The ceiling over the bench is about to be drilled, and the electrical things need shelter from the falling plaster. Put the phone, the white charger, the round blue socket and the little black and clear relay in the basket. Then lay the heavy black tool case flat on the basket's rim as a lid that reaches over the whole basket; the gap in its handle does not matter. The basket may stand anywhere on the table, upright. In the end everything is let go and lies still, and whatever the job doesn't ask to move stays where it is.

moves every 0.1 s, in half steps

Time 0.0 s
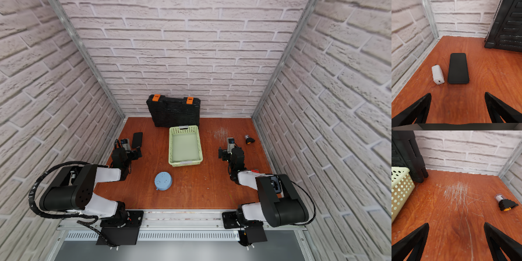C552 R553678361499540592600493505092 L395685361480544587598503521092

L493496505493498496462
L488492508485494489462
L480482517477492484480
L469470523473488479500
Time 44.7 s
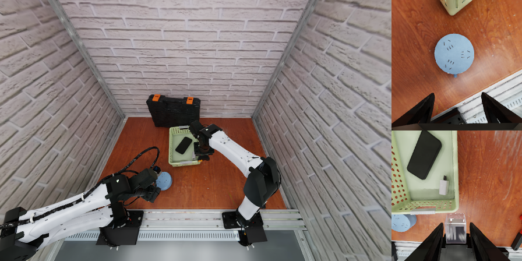C552 R509662340498598522600501509043 L445682296516596525587498452080

R447506484497510497490 L493516502502498507500
R443520494495512493490 L493514502500498506500
R426524498495512493490 L494510500
R420532511497508494490 L497506500
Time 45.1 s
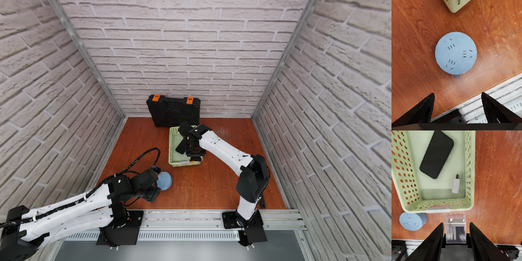C552 R498663339498598521600501506043 L445683296514596525588500452080

R428538526497508494490
R437542546500510494490
R461536535498508493490
R469536534498506493490
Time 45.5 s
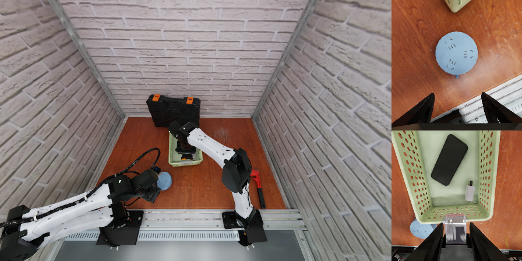C552 R488666344498598520600502503043 L445684296513596526588500452080

R471534533498502493490
R468536538500502494490
R472540534498502493490
R486536522497502492490
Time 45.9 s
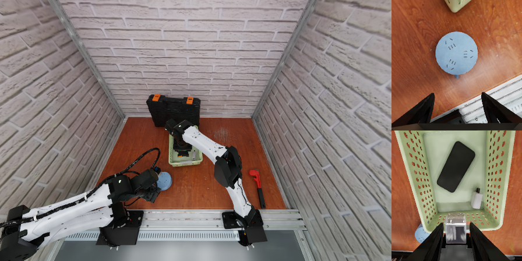C552 R482669350498598521600502503043 L445684296513596526588500452080

R490532518498502493490
R494528516498502493490
R492528517498502493490
R492530517498502493490
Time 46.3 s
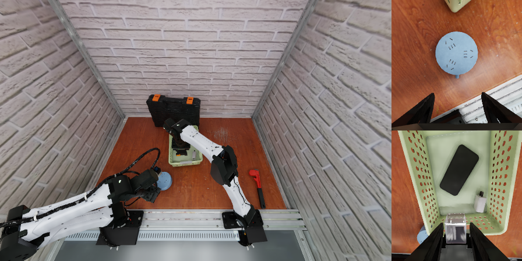C552 R479670353497598521600502503043 L445684296513596526588500452080

R494532516497502492490
R495532514497502492490
R495532514497502492490
R500530508497502492490
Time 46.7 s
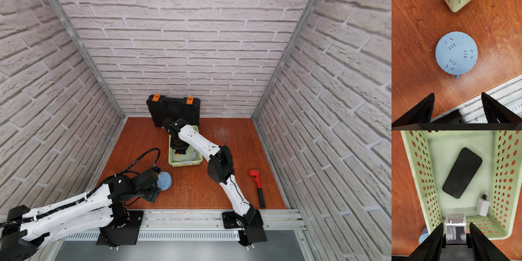C552 R477671355498598521600502503043 L445684296513596526588500452080

R503528506497502492490
R507526504498502493490
R507524504498502493490
R506526505498502493490
R504526504498500493490
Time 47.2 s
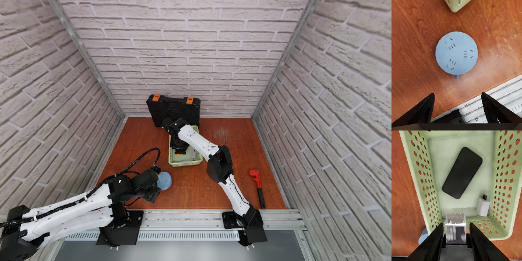C552 R477672355498598520600501503043 L445684296513596526588500452080

R504524504498500493490
R503518503
R503508503
hold
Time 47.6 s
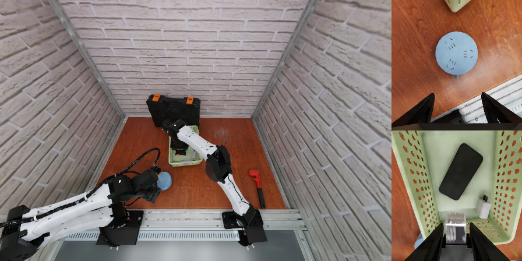C552 R478675355501598519600498502043 L445684296513596526588500452080

hold
hold
R500516500 L502516504499500501460
R500534500 L506534508500498500460
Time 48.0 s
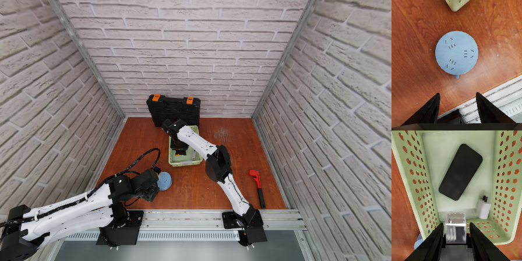C552 R478676355502598519600498502038 L444685296512596525588501452051

R500556500 L511552512500498500469
R497562503503500503467 L515556516503498497489
R490534508506500508473 L521534519505498494494
R486524512508500510473 L521524522505498491500
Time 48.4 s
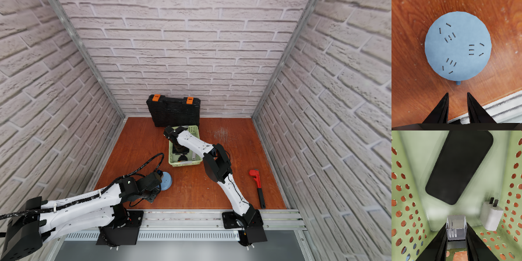C552 R480688353506599516600494503028 L444694296509597522588503452031

R485516514509500511473 L521518524507498490500
R488520511508500510490 L517522520507498493500
R492520506505500507490 L514520515505500494500
R492514506505500507490 L514512515505500494500
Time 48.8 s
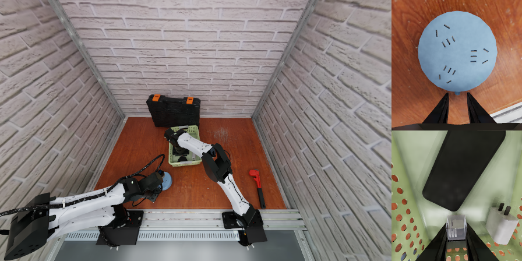C552 R479693354504598517600496502028 L445698297511596524589502454031

R490510508505500507490 L514508515505500494500
R494514503503500506490 L511508512
R496508502 L508506510
R496512502 L505502510
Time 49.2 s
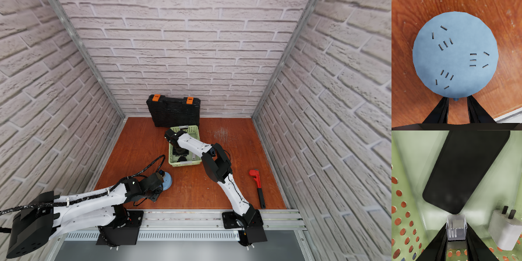C552 R478694355503598518600497502028 L446700298512596525589501454031

R496518502 L505498510
R496524502 L503498508
R494524500 L502498507
R494522500 L502498507
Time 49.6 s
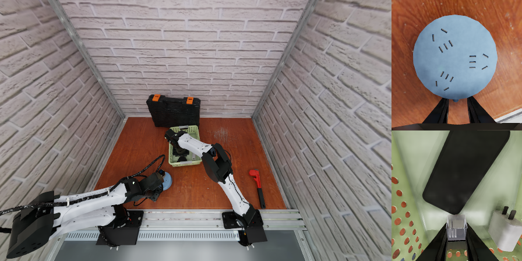C552 R479694355502598519600497503028 L447700299512596525589501454031

R494522500 L503498506
R496522502 L503498503
R496522502
R496522502
R494522500
R494522500
R494522500
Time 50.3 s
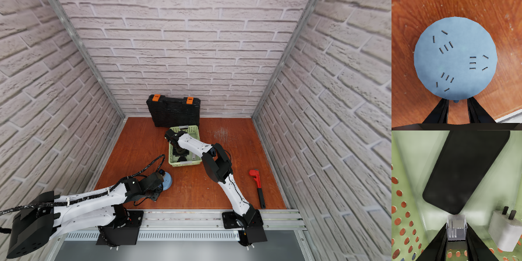C552 R479694355502598519600497503028 L447700299512596526589501454031

R496522502
R494522500
R494522500
R494522500
R496522502
